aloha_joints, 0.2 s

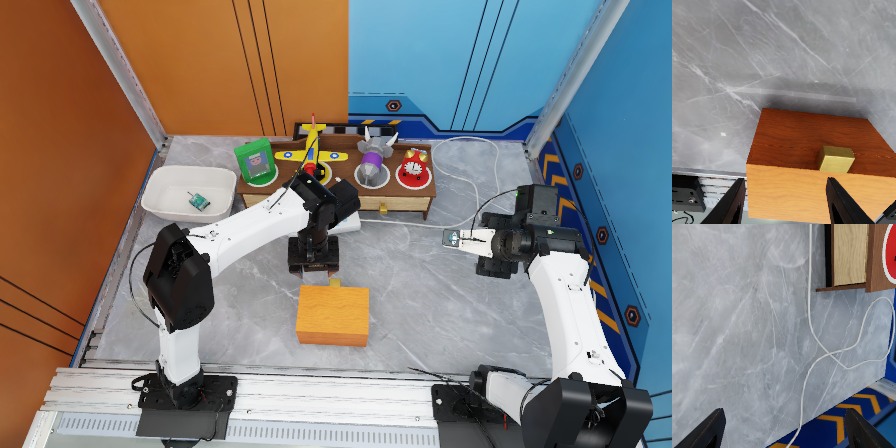R joints -7 66 58 -53 -11 -90, 283 -303 181, 49 14 -86, 87 -10 48, 80. L joints -47 111 98 -81 4 -51, 233 47 128, -11 3 -99, 8 -100 -4, 56. Camera -134 -26 905, 54 4 -84, 4 -100 -2
[-0.815, 1.940, 1.703, -1.414, 0.062, -0.884, 0.59, -0.120, 1.161, 1.015, -0.918, -0.193, -1.566, 0.84]

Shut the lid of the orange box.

[-0.720, 1.750, 1.567, -1.324, 0.021, -0.914, 0.60, -0.120, 1.161, 1.015, -0.918, -0.193, -1.566, 0.85]
